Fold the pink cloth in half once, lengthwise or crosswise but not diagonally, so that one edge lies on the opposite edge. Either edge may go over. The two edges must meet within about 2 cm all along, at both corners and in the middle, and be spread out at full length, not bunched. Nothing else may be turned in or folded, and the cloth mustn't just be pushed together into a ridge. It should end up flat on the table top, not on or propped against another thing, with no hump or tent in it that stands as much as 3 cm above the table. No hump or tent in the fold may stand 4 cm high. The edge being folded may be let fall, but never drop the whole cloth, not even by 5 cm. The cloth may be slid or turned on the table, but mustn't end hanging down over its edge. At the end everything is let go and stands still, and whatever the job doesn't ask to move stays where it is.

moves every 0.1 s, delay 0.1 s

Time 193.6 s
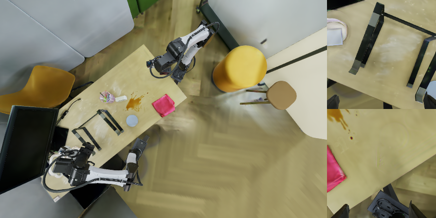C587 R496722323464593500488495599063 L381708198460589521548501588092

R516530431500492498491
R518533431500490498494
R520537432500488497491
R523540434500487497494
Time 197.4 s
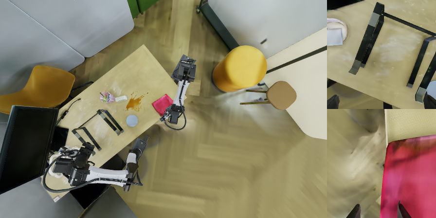C587 R514784253478597486443499582039 L381708198460589521548501588092

R495505503500502500495
R496505503501502499490
R496504503501502499490
R497504503501502499490
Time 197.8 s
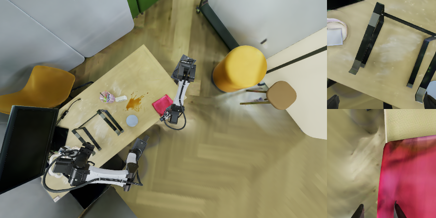C587 R513785253477596486443499582029 L381708198460589521548501588092

R498504503501501498490
R499504503501501498492
R500504502
R501504502
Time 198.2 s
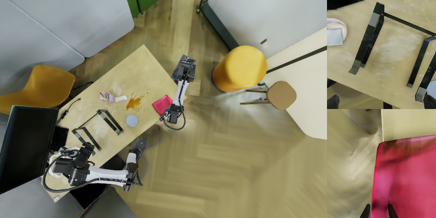C587 R513785253477596486444499583017 L381708198460589521548501588092

R500504502
R500503502
R500503502501500500495
R500503502501500500495
R500503502501500500493
R500504503501500500494
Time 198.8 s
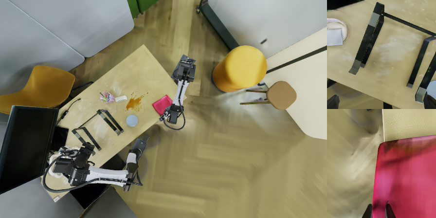C587 R513785253478596485444500583012 L381708198460589521548501588092

R499504504502500500495
R499504504502501500495
R500503504502500500495
R500496503499500499505
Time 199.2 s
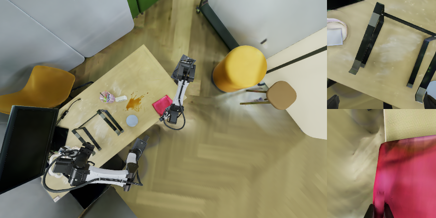C587 R513785253479597485444501583010 L381708198460589521548501588092

R500489503497500497500
R498483505492500494500
R497476507488500491500
R498477506490500494500
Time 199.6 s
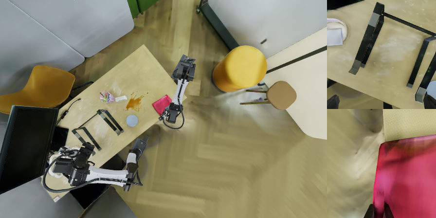C587 R512784254483597482445506583010 L381708198460589521548501588092

R500479500492499497500
R501480493493498500500
R501479492493498501500
R500479492494498501500
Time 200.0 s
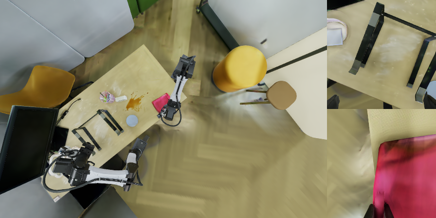C587 R512784257487597480446510584010 L381708198460589521548501588092

R500479492494499502500
R499481492494499502500
R498485494496499502500
R499491496
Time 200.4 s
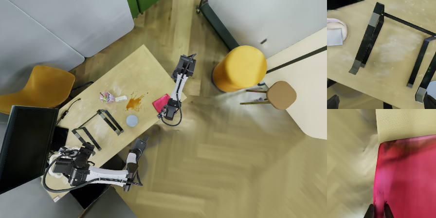C587 R512780256488596476445514583010 L381708198460589521548501588092

R499496497
R499497497
R499497497
R499497497
R498497497
R498497497
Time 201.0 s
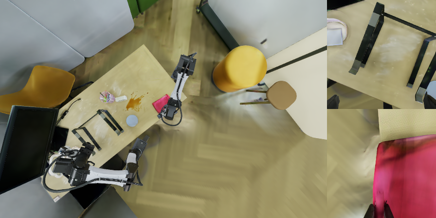C587 R512780256488596475445514582010 L381708198460589521548501588092

R498497497
R499498498
hold
hold
